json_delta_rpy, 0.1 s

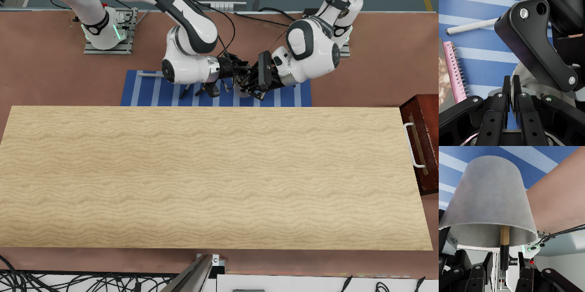R 265 126 181, -41 74 -53, -87 -49 0, 36. L 343 113 147, -10 -71 -69, -99 0 14, 7. Camera 880 27 1034, -32 -1 -95, -1 100 -1

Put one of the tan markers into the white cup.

{"right": {"position": {"x": 0.7, "y": -1.0, "z": 1.8}}, "left": {"grip": 0.00}}
